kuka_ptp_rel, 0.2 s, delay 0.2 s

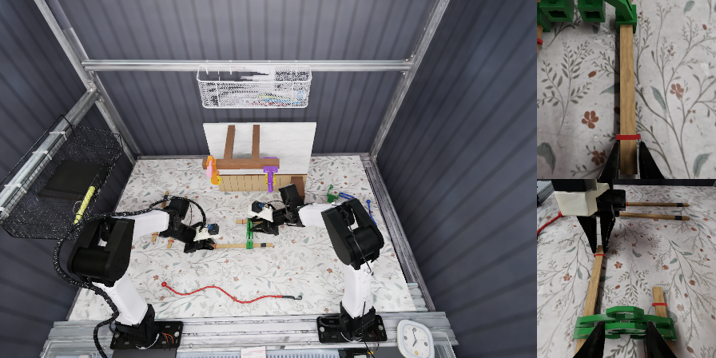R joints 24 112 59 1 -53 -46, 332 -7 70, 1 88 -47, 100 -1 1, 34. L joints -10 103 51 -32 38 78, 280 150 20, -2 -62 -78, -100 1 2, 14. Camera -131 -53 891, 64 -2 -77, -2 -100 0

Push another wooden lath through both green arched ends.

R: GRIP(0.0)
L: PTP_REL {A1 -1.13, A2 0.05, A3 0.01, A4 0.93, A5 -0.19, A6 -1.43}
L: GRIP(11.9)
